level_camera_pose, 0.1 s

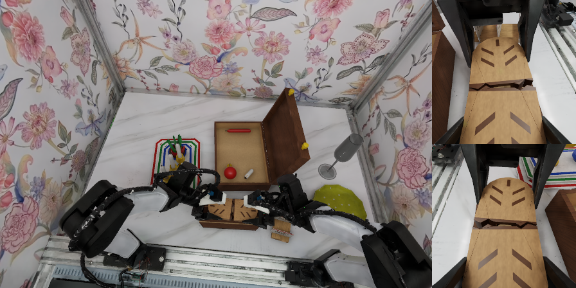R 119 832 265, -83 55 9, 8 -4 100, 72. L 28 834 276, 85 50 -14, -18 4 -98, 72. Camera 899, 1 84 54, 100 -2 0
R530708316417555509508496600072 L507709319585550486482504402072

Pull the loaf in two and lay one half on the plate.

R535712316422562510513500599070 L503712319582556489487500401070
